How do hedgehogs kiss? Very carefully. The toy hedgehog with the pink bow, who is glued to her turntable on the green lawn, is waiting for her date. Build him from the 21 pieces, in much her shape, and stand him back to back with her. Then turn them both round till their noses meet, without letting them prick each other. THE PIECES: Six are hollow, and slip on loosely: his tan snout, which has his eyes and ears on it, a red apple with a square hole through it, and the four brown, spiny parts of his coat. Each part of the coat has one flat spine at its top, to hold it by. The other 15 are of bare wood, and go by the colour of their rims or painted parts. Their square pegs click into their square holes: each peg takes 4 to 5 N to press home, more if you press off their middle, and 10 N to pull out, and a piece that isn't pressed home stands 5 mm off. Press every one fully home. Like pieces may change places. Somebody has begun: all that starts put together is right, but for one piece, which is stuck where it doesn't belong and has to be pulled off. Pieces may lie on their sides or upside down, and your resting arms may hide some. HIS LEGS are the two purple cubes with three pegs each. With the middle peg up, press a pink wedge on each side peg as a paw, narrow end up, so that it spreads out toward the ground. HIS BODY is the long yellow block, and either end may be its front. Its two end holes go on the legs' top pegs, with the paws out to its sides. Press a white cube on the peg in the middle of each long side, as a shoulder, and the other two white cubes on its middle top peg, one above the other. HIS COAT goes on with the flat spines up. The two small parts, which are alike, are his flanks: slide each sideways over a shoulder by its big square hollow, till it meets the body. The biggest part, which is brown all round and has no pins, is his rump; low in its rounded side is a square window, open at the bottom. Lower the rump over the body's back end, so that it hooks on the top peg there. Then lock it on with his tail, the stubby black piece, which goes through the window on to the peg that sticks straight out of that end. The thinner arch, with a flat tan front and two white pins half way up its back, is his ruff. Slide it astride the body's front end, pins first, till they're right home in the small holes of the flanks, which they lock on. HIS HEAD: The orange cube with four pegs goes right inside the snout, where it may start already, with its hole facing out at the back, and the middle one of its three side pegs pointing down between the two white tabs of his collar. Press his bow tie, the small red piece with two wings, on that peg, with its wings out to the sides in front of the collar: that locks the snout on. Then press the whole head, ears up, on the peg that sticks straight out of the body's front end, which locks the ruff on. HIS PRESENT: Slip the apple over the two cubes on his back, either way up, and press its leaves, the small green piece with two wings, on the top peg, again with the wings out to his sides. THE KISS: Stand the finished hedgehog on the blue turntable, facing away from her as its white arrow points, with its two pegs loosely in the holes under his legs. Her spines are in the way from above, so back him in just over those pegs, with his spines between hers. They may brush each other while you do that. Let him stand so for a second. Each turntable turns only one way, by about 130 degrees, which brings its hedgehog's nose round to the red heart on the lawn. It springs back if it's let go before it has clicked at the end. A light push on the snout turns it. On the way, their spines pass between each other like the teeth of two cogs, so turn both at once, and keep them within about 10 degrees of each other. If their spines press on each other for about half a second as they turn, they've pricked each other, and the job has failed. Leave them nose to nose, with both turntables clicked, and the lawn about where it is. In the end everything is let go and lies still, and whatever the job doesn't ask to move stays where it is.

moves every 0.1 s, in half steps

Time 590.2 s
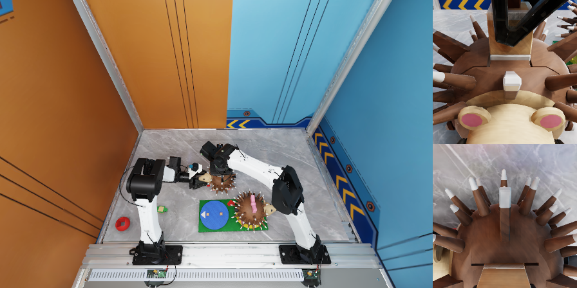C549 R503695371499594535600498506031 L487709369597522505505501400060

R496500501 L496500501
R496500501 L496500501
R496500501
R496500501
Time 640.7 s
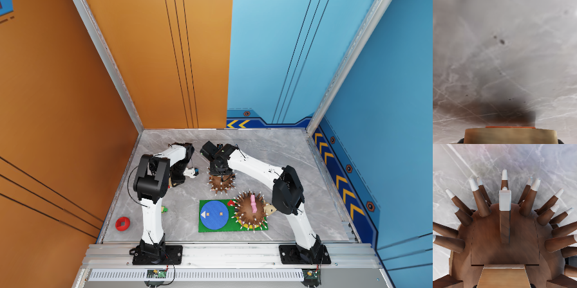C549 R503695371498594535600500505031 L438716368458590489529502404060

L484494488493500509490
L484492488493500509490
L484492488493500509490
L484490488495500509490
L484490488495500509490
L484490488495500509490
L484490488495500509490
L484490488495500509490
L486492488495500507490
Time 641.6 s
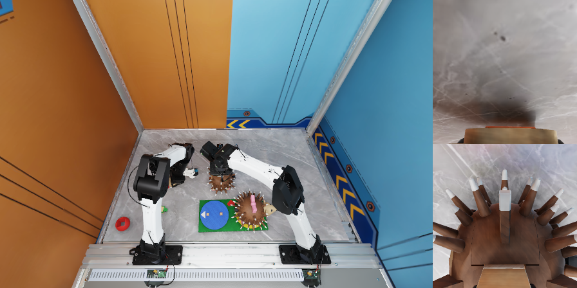C549 R503695371498594535600500505031 L437716367457590489529502404060

L490492487495500507490
L493494491495500505490
L495494493
L497496494
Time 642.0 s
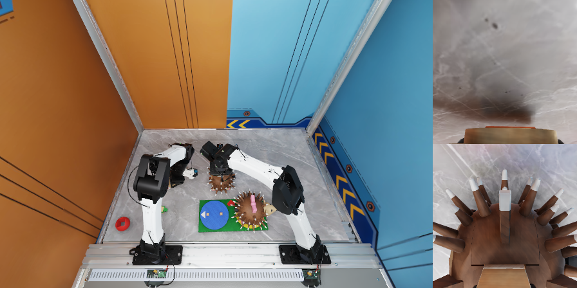C549 R503695371498594535600500505031 L436715366455589488529501404060

L497496496
L497496496
L498498498
hold
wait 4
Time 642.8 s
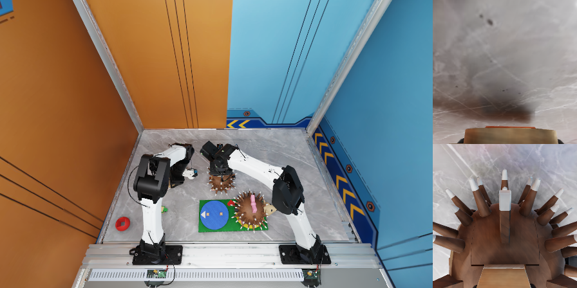C549 R503695371498594535600500505031 L436715366455588487529500404060

hold
hold
L501496504
L501496504
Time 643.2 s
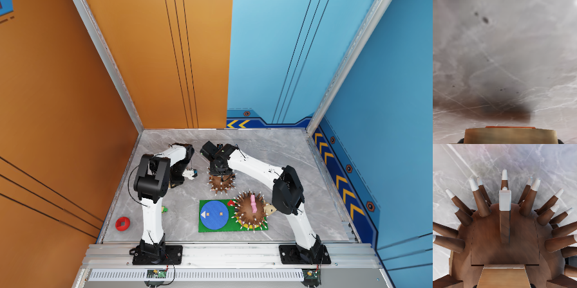C549 R503695371498594535600500505031 L436715366454588486529500404060

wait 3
L500504502501500496490
L500510502503500494490
L502514502503500494490
L502518502503500492490
L502522500503500490490
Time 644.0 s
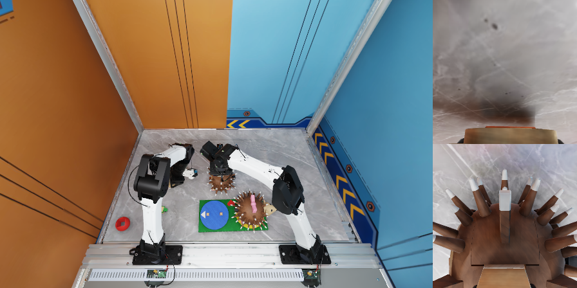C549 R503695371498594535600500505031 L436716366455588488529501404060

L502518498501500490490
L502514498501500490490
L504510497501502492490
L504510497501502492490
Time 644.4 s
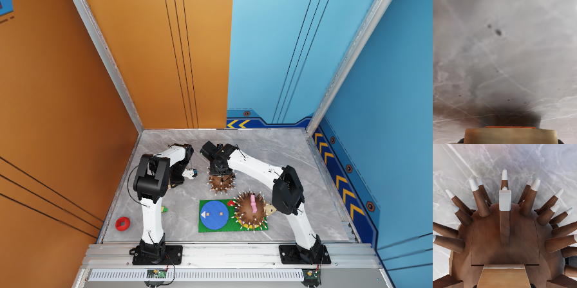C549 R503695371498594535600500505031 L436717367456589488529501404060

L503508495499500494490
L503506495499500494490
L503506495499500494490
L503506495499500494490
L503506495499500494490
L503506495499500494490
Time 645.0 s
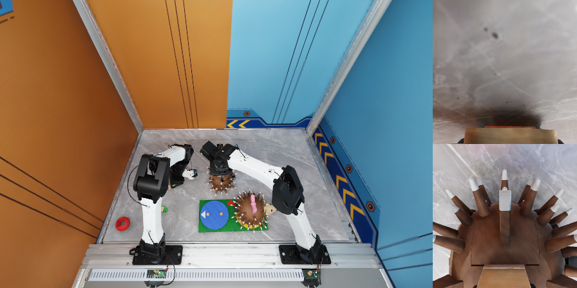C549 R503695371498594535600500505031 L436718367457589488529501404060

L502506498
L502504498
hold
L500504498
L500504498
hold
L500504498
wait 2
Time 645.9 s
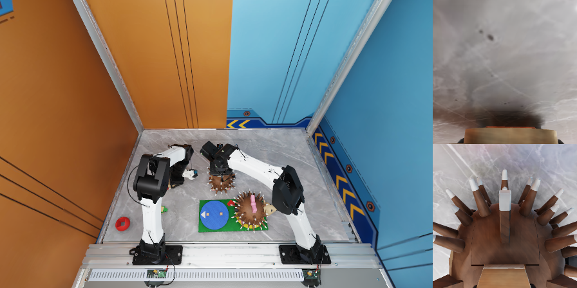C549 R503695371498594535600500505031 L436718366457589488528500404060

hold
hold
hold
L500504498
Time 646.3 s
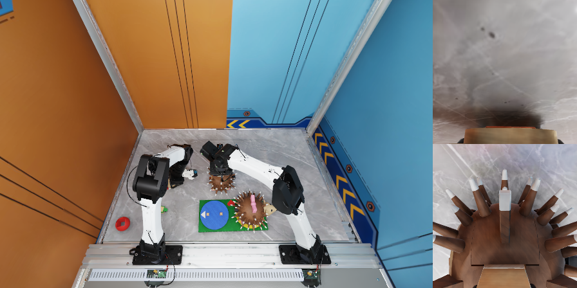C549 R503695371498594535600500505031 L436718366458590488528501404060

L500504498
hold
L500504498500500498526
L500504498500500498526
L500504498500500500523
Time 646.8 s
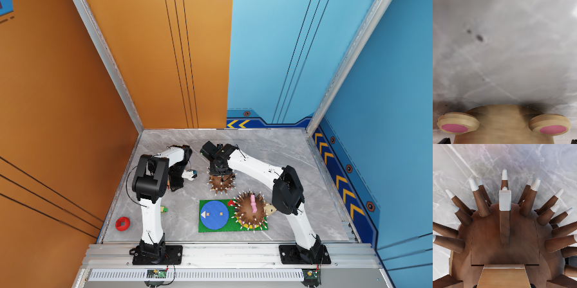C549 R503695371498594535600500505031 L436719365460591487530499404085

L503494506
L505490509
L505490507
L521458509501504504500
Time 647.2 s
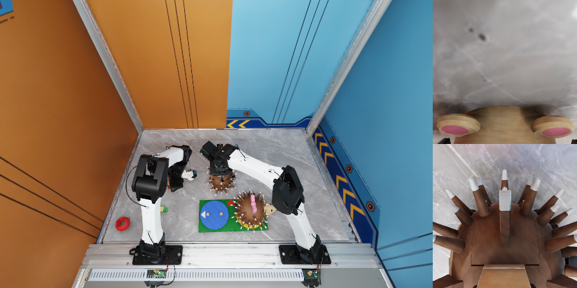C549 R503695371498594535600500505031 L436719365460591487530499405085

L538426513501504506500
L549394516503504504500
L558378514
L536392499502502488500
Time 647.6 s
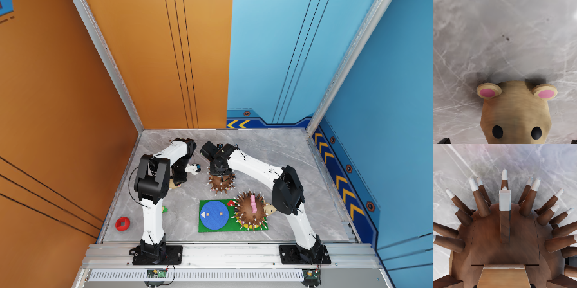C549 R503695371498594535600500505031 L443708370461592490528501404085

L513404488505500475500
L494424485507500465506
L486436490511504460506
L495464493508506471500
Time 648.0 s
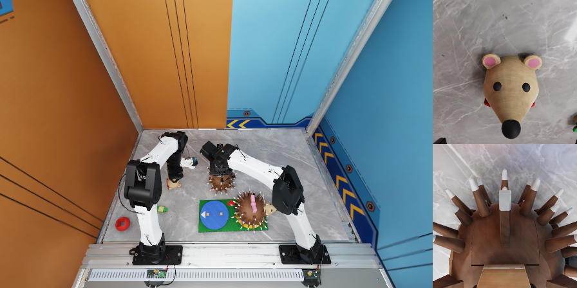C549 R503695371498594535600500505031 L440699368477597492531500405091

L508488497506510483500
L515502504505510491500
L513504506505508495500
L509500509506506499500
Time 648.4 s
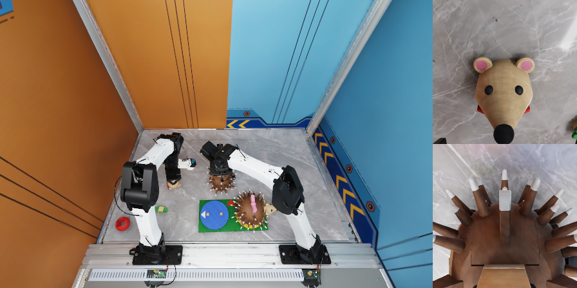C549 R503695371498594535600500505031 L440701367483598492530497405091

L510494511506506499500
L507490509506506501500
L507486509506506501500
L507486507504504501500
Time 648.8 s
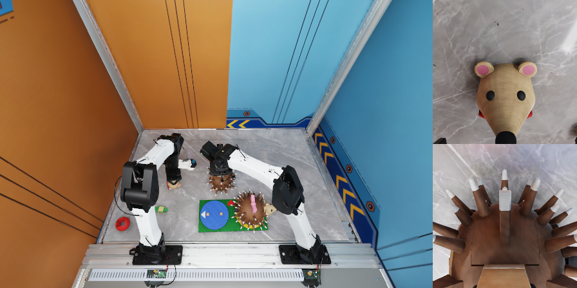C549 R503695371498594535600500505031 L441702367483598493529498404091

L507484507504504501500
L507484507504504501500
L507484507504504501500
L507484507504504501500
L507484507504504501500
L505484507504504501500
L503484506
L503486506
L503486504
L503486504
L503486504
L503486504
L503486504
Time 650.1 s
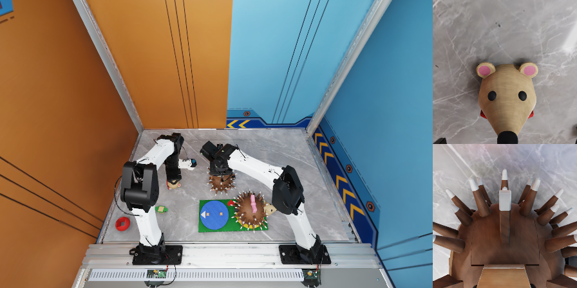C549 R503695371498594535600500505031 L441702368484598494528499404091

L503486504
L500488502
L498492500
L498496500
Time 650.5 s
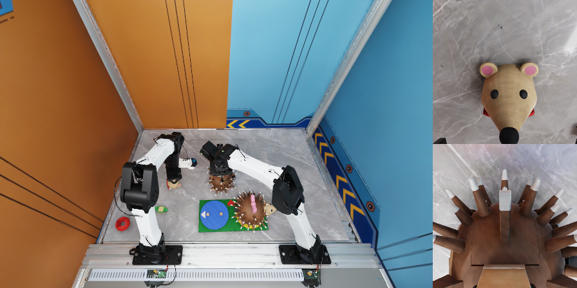C549 R503695371498594535600500505031 L442700368484599495528500404091

L498498500
hold
L494528501
L492552499500498502500
L490564497
L488568498
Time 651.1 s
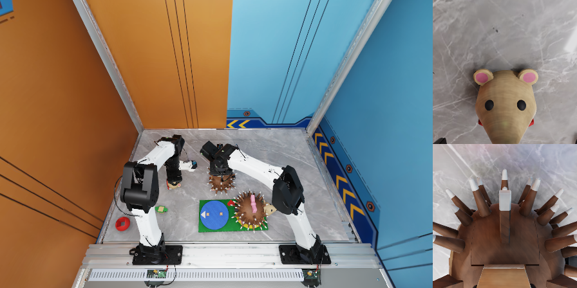C549 R503695371498594535600500505031 L441705367484599495528500404091

L488562504
L488562504
L486558502
L486556500
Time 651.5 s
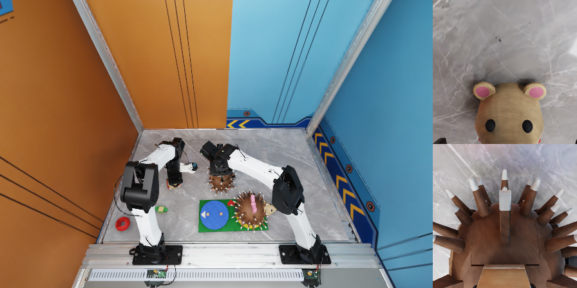C549 R503695371498594535600500505031 L441710368484599498527502404091

L486554498494498503500
L485552494494498503500
L485552492492498503500
L485550492492496503500
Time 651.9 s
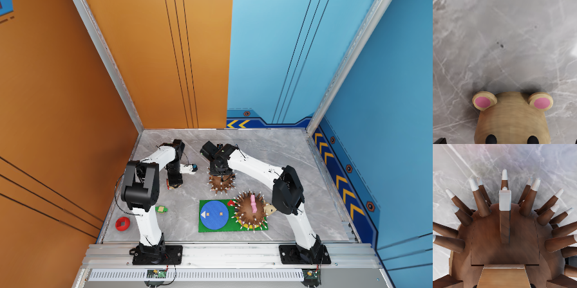C549 R503695371498594535600500505031 L441713368484599498527502404091

L485550492492496503500
L485544490492496503500
L486538488492496503500
L486534490492498503500
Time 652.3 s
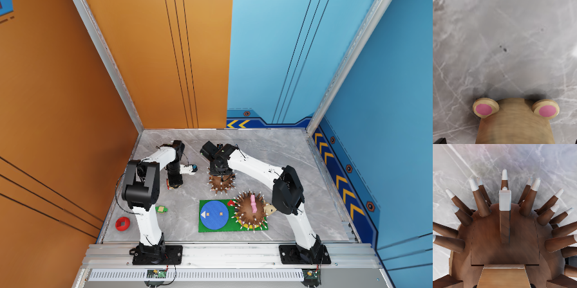C549 R503695371498594535600500505031 L441715369484599499527503404091

L486532488492498503500
L486532486490498503500
L486532486490496503500
L488532485490496503500
L488532487492496503500
L488532487492496503500
L488532487492496503500
L488532487490496503500
L488532485490496503500
L488528487492498503500
L489522491494498503500
